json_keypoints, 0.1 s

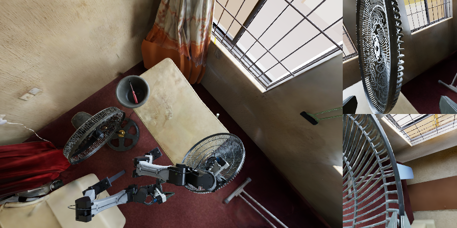R -276 -575 484, -67 -67 -32, -49 9 86, 5. L -215 -317 281, -38 -93 -2, -89 37 -28, 92. Camera 16 -441 1201, 17 -11 -98, -51 -86 1
{"right": {"points": [-195.0, -495.0, 522.2, -269.7, -576.1, 473.3, -282.2, -573.9, 495.1]}, "left": {"points": [-169.8, -206.2, 283.9, -264.8, -296.7, 265.7, -165.4, -337.9, 297.3]}}

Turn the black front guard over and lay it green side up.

{"right": {"points": [-189.7, -486.8, 533.4, -266.2, -569.7, 491.4, -275.9, -567.2, 508.7]}, "left": {"points": [-169.8, -206.1, 283.8, -264.9, -296.6, 265.6, -165.4, -337.8, 297.2]}}
